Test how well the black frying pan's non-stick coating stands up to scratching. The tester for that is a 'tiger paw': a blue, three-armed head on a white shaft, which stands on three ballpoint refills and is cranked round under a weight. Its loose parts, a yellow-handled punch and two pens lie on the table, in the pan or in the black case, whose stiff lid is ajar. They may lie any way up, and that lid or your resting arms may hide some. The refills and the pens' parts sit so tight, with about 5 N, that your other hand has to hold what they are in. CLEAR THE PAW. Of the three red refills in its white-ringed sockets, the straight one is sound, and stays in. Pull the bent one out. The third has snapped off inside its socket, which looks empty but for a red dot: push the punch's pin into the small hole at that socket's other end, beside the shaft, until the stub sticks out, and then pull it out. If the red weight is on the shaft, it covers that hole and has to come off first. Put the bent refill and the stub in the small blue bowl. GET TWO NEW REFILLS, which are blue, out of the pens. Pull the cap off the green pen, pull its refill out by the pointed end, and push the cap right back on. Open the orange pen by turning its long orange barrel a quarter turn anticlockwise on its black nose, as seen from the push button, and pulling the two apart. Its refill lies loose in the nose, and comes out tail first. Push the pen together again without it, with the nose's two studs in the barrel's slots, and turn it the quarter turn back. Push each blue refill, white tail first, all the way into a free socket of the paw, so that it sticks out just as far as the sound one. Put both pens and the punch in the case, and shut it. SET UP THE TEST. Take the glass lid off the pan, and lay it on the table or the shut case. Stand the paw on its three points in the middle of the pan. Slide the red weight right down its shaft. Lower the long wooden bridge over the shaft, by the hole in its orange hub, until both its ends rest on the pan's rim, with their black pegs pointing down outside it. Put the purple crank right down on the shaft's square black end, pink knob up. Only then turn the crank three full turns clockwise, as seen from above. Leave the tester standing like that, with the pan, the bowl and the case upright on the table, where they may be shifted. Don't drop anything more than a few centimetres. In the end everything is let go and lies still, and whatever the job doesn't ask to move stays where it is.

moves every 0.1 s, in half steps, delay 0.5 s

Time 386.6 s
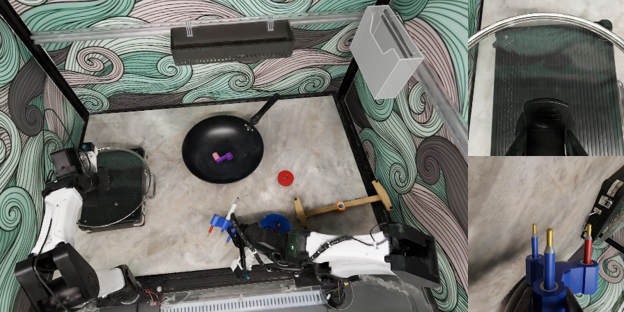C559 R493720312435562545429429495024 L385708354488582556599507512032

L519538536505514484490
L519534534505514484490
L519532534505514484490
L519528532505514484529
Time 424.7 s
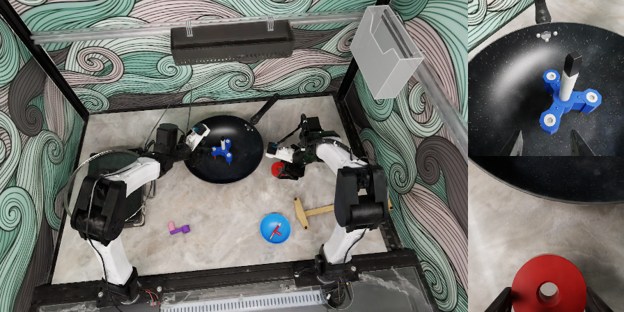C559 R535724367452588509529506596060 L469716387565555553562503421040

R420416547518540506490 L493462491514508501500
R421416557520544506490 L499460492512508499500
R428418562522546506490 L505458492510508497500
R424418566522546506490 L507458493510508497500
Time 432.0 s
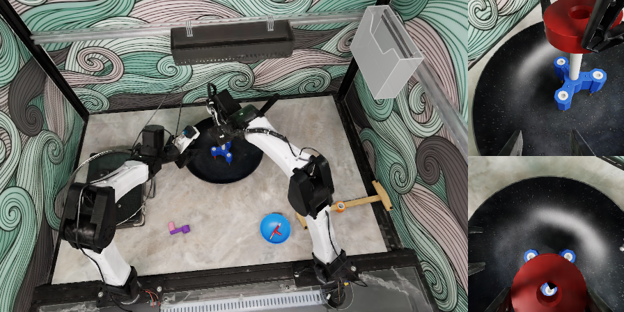C559 R484701390471586542583501556060 L462712386564553556559513420040

R508498503
R506498501
R504500500
R502506498
R502510498
R502514500
R500512502
R498510504
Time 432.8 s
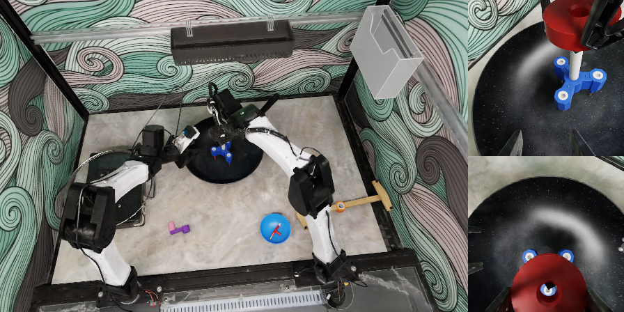C559 R485701391471586542583501556060 L462712386564553556559513420040

R500514504
R500518504
R500522504
R498524504
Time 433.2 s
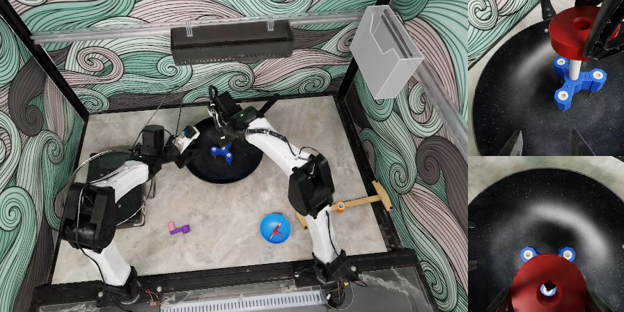C559 R485705390472587540583501556060 L462712386564553556559513420040

R498522504
R497520506506500503490
R496520506506500503490
R497510508506500503490
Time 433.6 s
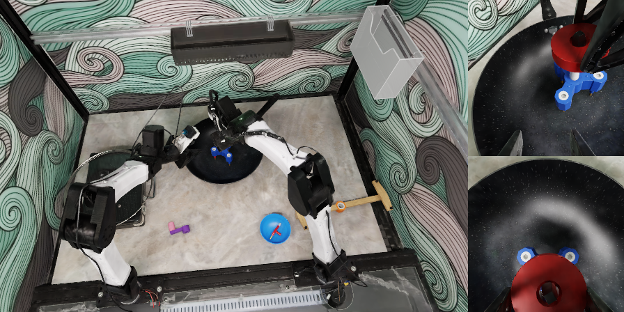C559 R485710390472587540583501556060 L462712386564553556559513420040

R497510508506500503490
R497510506
R497514506
R498506504
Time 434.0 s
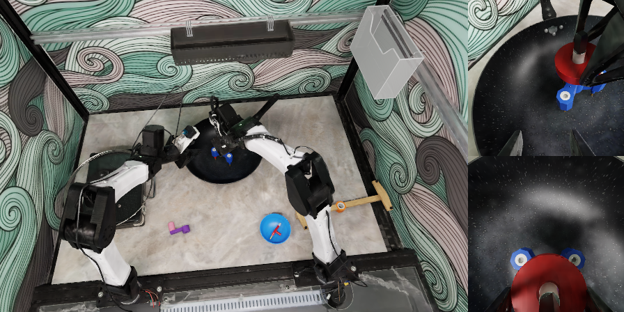C559 R486717390472587540582501557060 L462712386564553556559513420040

R497504506
R497508506
R498512504
R498514504
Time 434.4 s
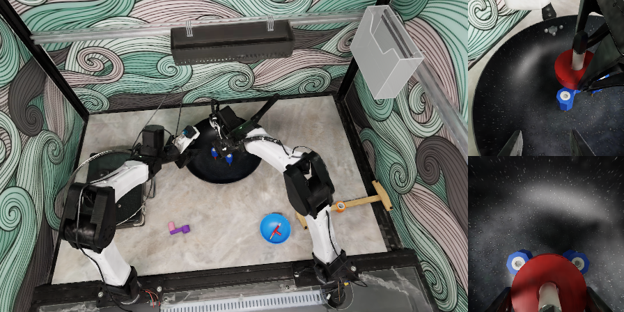C559 R486719390472587540582500557060 L462712386564553556559513420040

R497512506
R500510504
R500508504
R498506504
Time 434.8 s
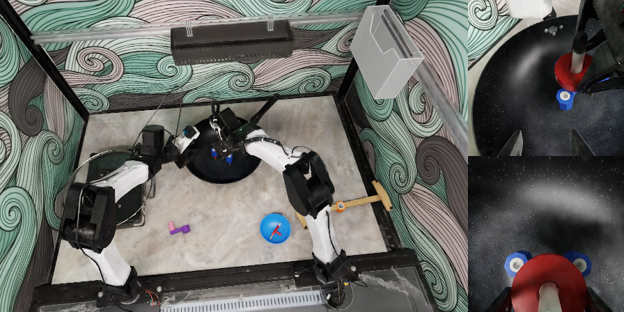C559 R485720390471587541582500557060 L462712386564553556559513420040

R498506504
R500506504
R500504504
R500504504
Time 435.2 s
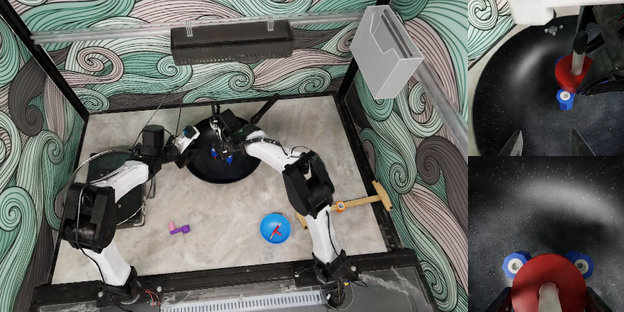C559 R485721390471586541582500557060 L462712386564553556559513420040

R500504502
R500504502
R500504500
R500504498
R500504498
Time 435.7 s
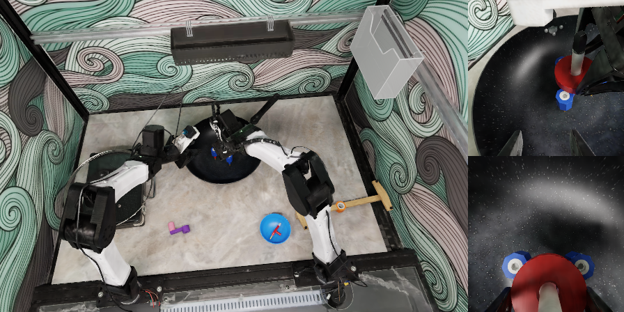C559 R485722391471586542582501557060 L462712386564553556559513420040

R502504498
R500504498
R500504498
R500504498
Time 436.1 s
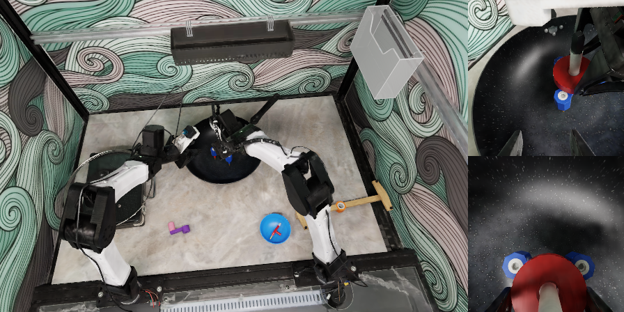C559 R485721391470586542582501557060 L462712386564553556559513420040

R500504498
R500504498
hold
R502504498
R502504498
R502504498
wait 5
R502502500498500500520
R502504498498500500520
R500504498498500500518
R502504496
R504504494
R505502492
R507486489
R511468485498498498500
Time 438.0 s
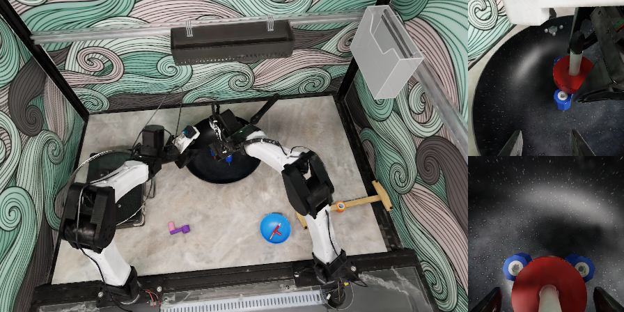C559 R484721391470585543582501557078 L462712386564553556559513420040

R518444475498500498500
R522416472500504500500
R537400465502514502500
R550390460505526506500
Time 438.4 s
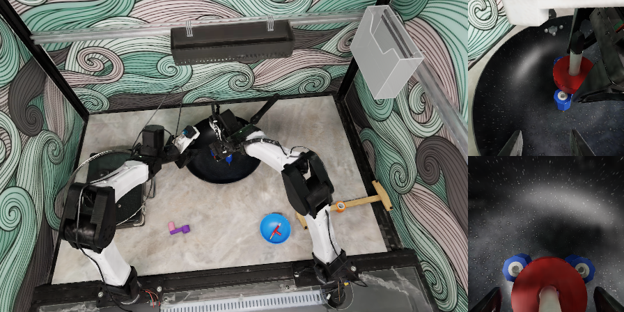C559 R485722391470585543582501557078 L462712386564553556559513420040

R564404455505540506500
R579434449500550504500
R585462447496556502467
R589476449494558499467
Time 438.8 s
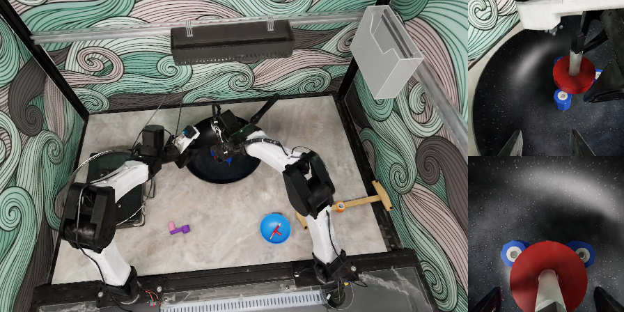C559 R488717387473588540584501555078 L462712386564553556559513420040

R591482448496560500482
R591480450498560502500
R591484448500562502500
R591488450500562502500
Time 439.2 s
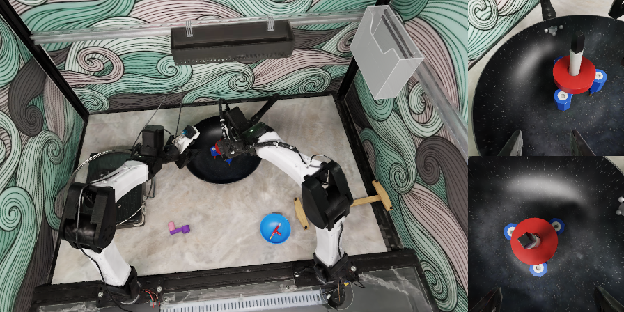C559 R498709381480587545593503536055 L462712386564553556559513420040

R591496450500562502500
R591500450500562500500
R591502448500562500500
R593502450500562500500
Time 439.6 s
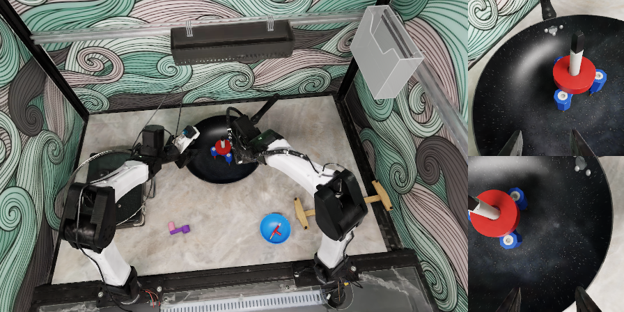C559 R510710373493589546599503510046 L462712386564553556559513420040

R597500450500562500500
R597498448500562498500
R595498446500562498500
R595498444500562498500
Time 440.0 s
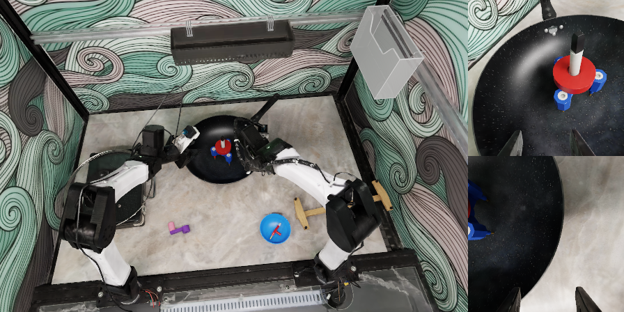C559 R519712366503590544599504486046 L462712386564553556559513420040

R597500442500562496500
R597500442498560496500
R595504440498560496500
R596508438499560494500
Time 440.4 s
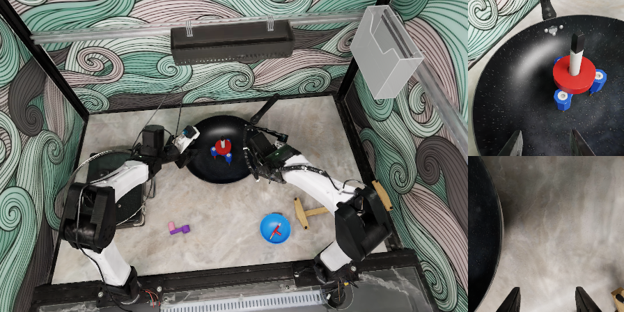C559 R531715360514591540591504459046 L462712386564553556559513420040

R594514438499558494500
R594520438497558494500
R570510452499542494500
R566514453499540494500
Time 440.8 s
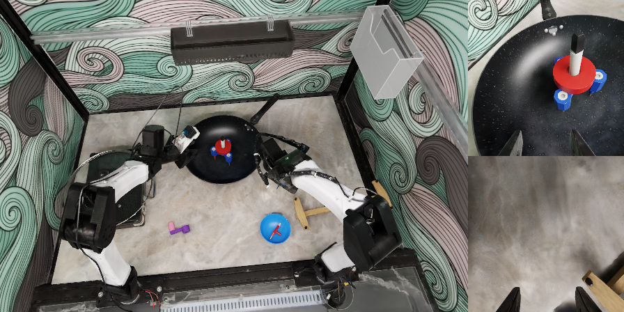C559 R545718352524592531573504432046 L462712386564553556559513420040

R562518455501538494500
R560518457499536494500
R555516465501532494500
R545512472503526494500
